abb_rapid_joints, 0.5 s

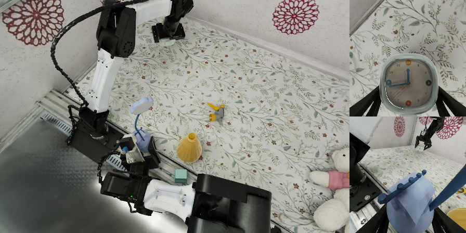R joints 106 111 55 0 66 38, 34 112 74, 80 51 -31, 58 -78 24, 67. L joints -6 136 117 -60 -21 -51, 508 309 59, 23 34 -91, 74 -67 -7, 91. Camera -84 -85 694, 38 22 -90, 51 -86 0
T_ROB_R: MoveAbsJ [106.4,111.1,55.2,-0.2,65.7,38.3], vmax, fine, tool0;
T_ROB_R: g_MoveTo 66.8;
T_ROB_L: MoveAbsJ [-5.7,135.8,117.1,-60.2,-20.9,-51.1], vmax, fine, tool0;
T_ROB_L: g_MoveTo 90.6;

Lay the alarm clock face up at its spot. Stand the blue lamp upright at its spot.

T_ROB_R: MoveAbsJ [84.8,114.6,68.2,-13.9,66.2,35.1], vmax, fine, tool0;
T_ROB_R: g_MoveTo 55.2;
T_ROB_L: MoveAbsJ [-8.2,140.7,121.8,-46.7,-6.9,-14.2], vmax, fine, tool0;
T_ROB_L: g_MoveTo 85.2;
